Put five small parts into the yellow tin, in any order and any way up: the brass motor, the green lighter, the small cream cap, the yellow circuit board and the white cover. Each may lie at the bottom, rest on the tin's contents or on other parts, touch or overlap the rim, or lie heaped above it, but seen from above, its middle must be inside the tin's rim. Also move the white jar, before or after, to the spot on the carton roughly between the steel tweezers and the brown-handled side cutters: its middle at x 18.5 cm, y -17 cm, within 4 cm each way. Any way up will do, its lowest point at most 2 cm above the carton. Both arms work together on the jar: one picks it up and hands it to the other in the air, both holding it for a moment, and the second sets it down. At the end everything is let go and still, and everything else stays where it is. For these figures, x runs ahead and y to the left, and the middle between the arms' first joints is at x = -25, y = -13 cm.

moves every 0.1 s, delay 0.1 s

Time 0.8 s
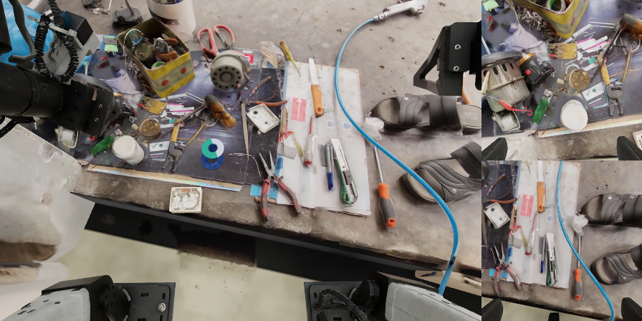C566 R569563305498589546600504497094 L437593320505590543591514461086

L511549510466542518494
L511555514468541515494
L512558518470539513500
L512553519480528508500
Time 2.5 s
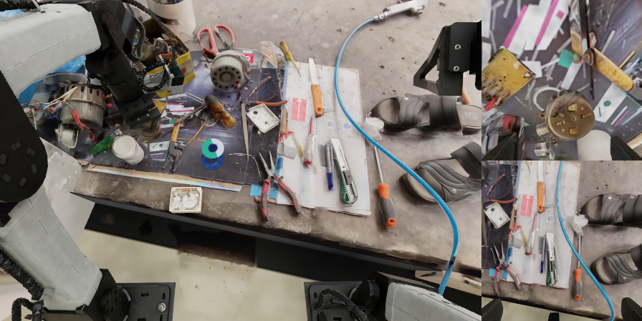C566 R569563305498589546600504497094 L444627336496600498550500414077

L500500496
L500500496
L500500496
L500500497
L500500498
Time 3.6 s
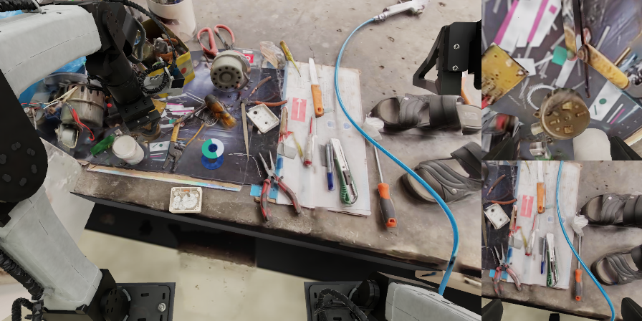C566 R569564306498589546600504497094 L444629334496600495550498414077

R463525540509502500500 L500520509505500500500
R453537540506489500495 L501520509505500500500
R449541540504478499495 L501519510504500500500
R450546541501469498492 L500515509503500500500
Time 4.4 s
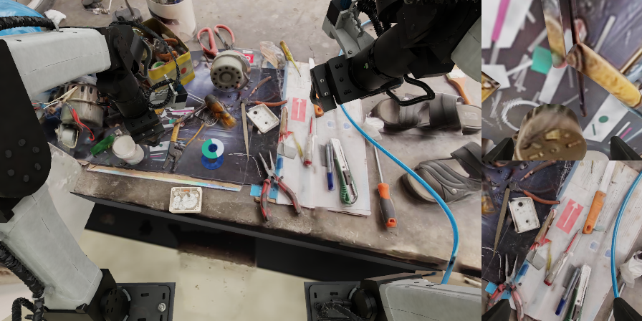C566 R542593326484592537593501537080 L444637331496600493550496414077

R448552541503483500492 L500504508503500500495
R450551536503491502492 L500503509503500500492
R454551531502496502494 L500503509503500500492
R464545524501499502500 L500503508503500500492
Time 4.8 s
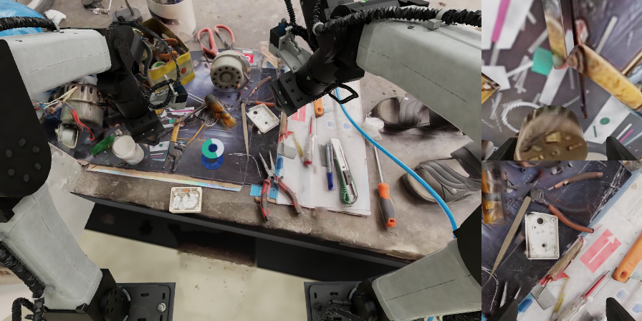C566 R527611337479593531584500554069 L444637332496600494550497414069

R472539518500500501500 L500502507502500500492
R482531510499500501500 L500500505502500500492
R488526505498500500500 L500499503501500500492
R493517503 L500498502501500500492
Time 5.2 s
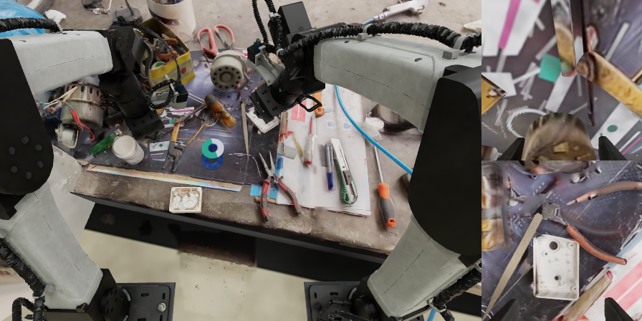C566 R519624341478593529583502556068 L444638333496600495550498414057

R495511501 L500498501500500500492
R496507501 L500498500500500500492
R497506500 L500498500500500500492
R497507499 L500499500500500500495
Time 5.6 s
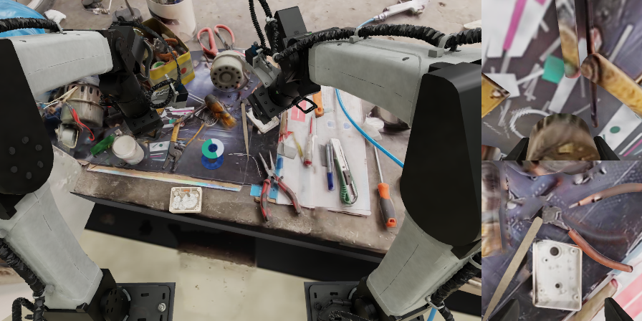C566 R518626341478593529582502557068 L444638333496600496550499414051

R497507499 L500499500500500500495
R498506499 L500498500500500500506
R499505499
R500503499
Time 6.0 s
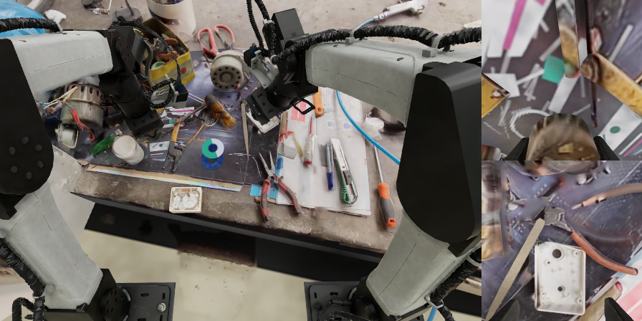C566 R517627341478593528583503556068 L444638333496600496550499414051

R501501500
hold
hold
R498505503501500500500 L500486493497497500500
R496510507503500501500 L499474486494493500500
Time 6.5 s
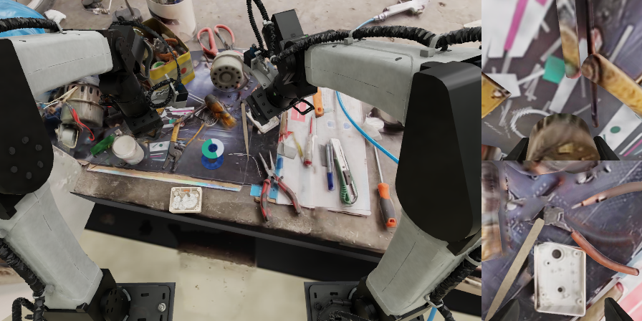C566 R517627341478593528583503556068 L444638333496600496550499414051

R496517506 L498451491499481499500
R496521503 L498432498505469499500
R498520501500500500500 L498417516513457497500
R498516501 L499408531520449495500
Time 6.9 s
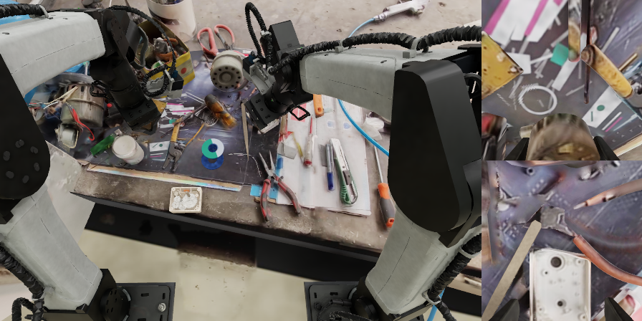C566 R516634342478593528583503556068 L444624335497600497567500425051

R499511501500500500500 L501417547523446491500
R500508499 L502430554522445487500
R500504499 L505451565520450485500
L509472576518455483500
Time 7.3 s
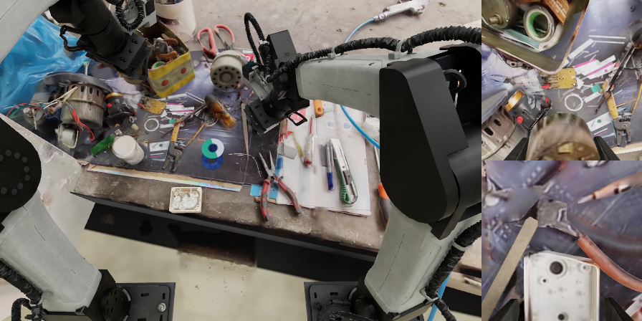C566 R516637341478593528583503556068 L445600350500598521592508461051

L512504576514468486500
L515522571511479489500
L514532553510489493500
L511532544512495496500
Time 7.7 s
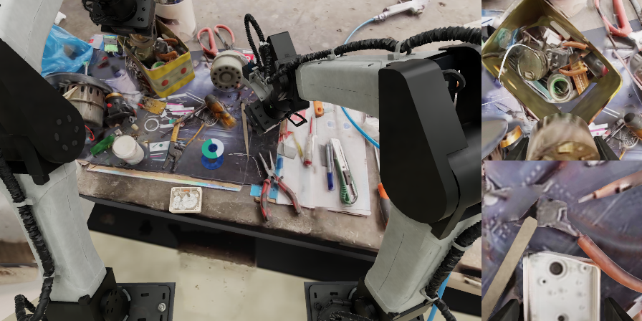C566 R516637341478593529583503556068 L449602371503595532599500489051

L506529526510497498500
L503528518508498498500
L502522510505498499500
L502514506504498499500
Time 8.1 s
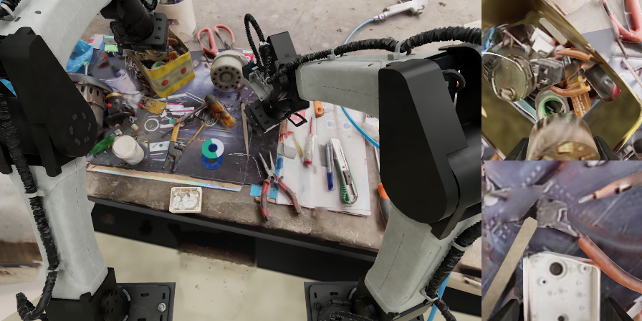C566 R516637342478593529583503556068 L451616374504595530600499491051

L502502509506498499500
L502497510507498499500
R500501499499500500495 L502494510507498499500
R500501499499500500495 L502493509506498499500
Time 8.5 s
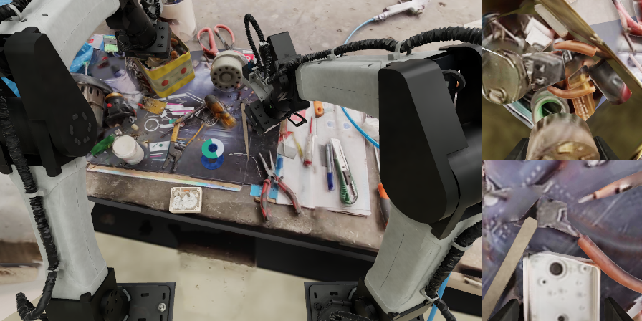C566 R516637341478593529583503556067 L451620373504595530600499491051

R501501500 L502493508506498499500
L502493508506498498500
L502493507505499499500
L501491505504499499500
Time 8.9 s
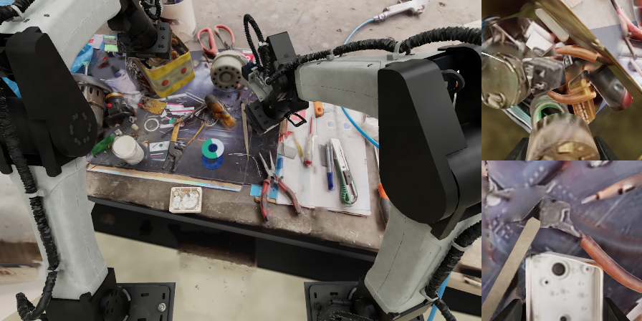C566 R516637341478593528583503556063 L451620375504595532600499492051

R502501500499500500495 L501490503503500499500
R501501500499500500495 L501491502503500499500
R501501500499500499492 L500491502
R500500500499500499492 L499491502
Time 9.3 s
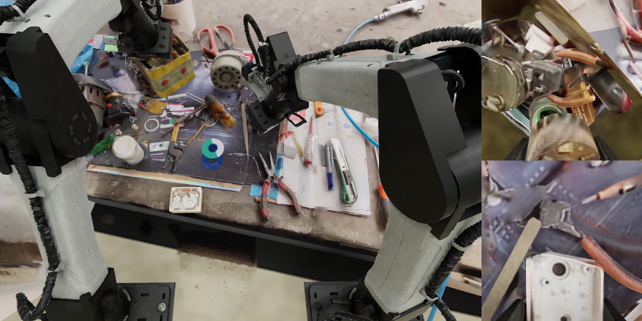C566 R516637341477593528583503556058 L452620375504594533600498493051

R500500500499500499492 L500492502
R501500500499500499492 L500495502
R501500500500500500495 L500498501
R500500500500500500495 L500499501
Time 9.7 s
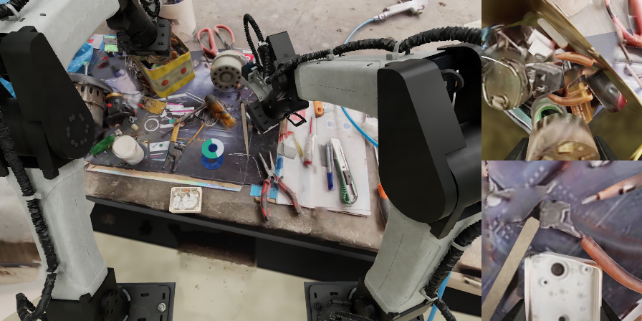C566 R516637341478593528583503556053 L452618375504594534600498493051

R500500500500500500506
hold
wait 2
L500499501500500500514
L500499501500500500513
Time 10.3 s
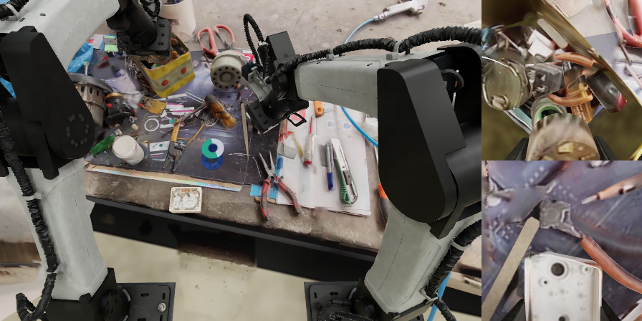C566 R516637341478593528583503556053 L452618375504594535600498493053

L500499501500500500509
L500498501
L499491491495500501500
L499485480490499501500
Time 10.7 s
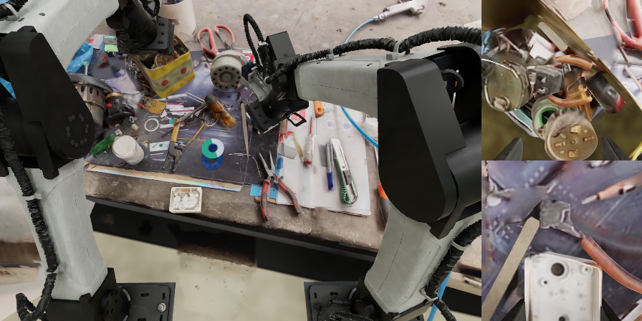C566 R516637341478593528583503556053 L452617376504593536600498493063

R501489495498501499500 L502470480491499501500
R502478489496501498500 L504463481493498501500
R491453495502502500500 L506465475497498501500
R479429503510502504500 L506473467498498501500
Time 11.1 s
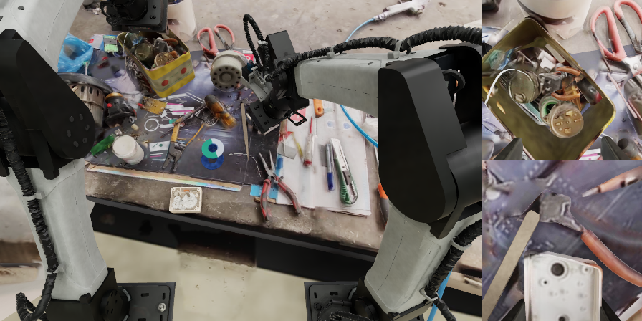C566 R517637340480595525583504555053 L453600376505591541600498493063

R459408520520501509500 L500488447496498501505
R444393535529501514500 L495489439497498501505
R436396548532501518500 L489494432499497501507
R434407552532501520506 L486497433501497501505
